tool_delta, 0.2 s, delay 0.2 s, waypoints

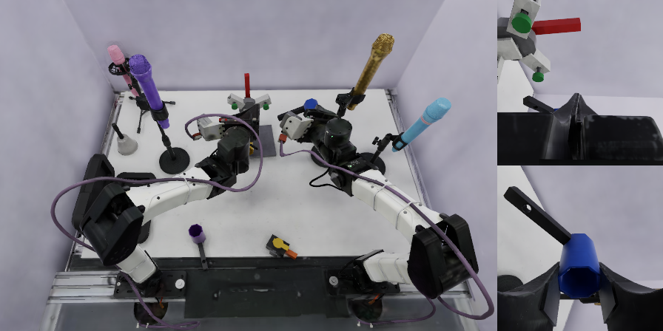R 177 672 572, -33 18 93, 37 -88 30, 41. L 7 628 557, 4 3 100, -1 -100 3, 0. Camera 948, -1 86 51, 100 1 0

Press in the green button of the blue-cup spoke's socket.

R514541526490514494459 L472454517489490500500
